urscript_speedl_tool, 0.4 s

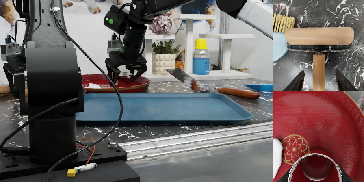R -46 162 1050, -25 89 38, 83 0 55, 70. L -298 162 883, -33 92 22, 57 1 82, 61. Camera 187, 0 18 98, 100 0 0

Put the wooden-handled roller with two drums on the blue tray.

speedl(in_tool([-0.001, 0.000, 0.002, 0.00, -0.01, 0.00]), a=5) # right
rq_move(0) # right
speedl(in_tool([-0.009, 0.001, 0.034, -0.01, 0.01, -0.01]), a=5) # left
rq_move(197) # left
